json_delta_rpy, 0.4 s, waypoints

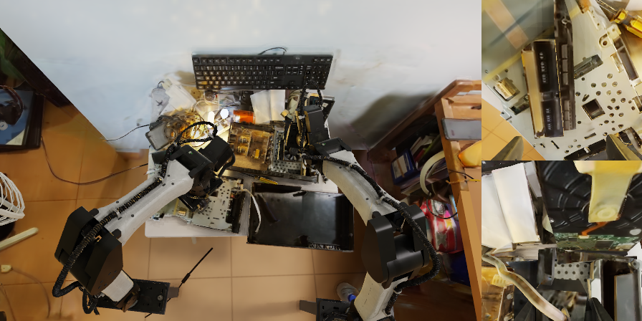R 499 -129 119, 66 6 -75, -2 -100 -9, 42. L 277 144 104, 5 6 -100, 79 -61 0, 67. Camera 44 21 926, 39 2 -92, 10 -100 2

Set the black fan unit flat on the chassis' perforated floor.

{"right": {"position": {"x": -9.4, "y": 1.0, "z": -26.6}, "rotation": {"roll": -2.1, "pitch": 5.4, "yaw": -3.4}, "grip": 0.00}, "left": {"position": {"x": -2.2, "y": 15.1, "z": 9.0}, "rotation": {"roll": 3.0, "pitch": -3.9, "yaw": 2.1}, "grip": 0.70}}
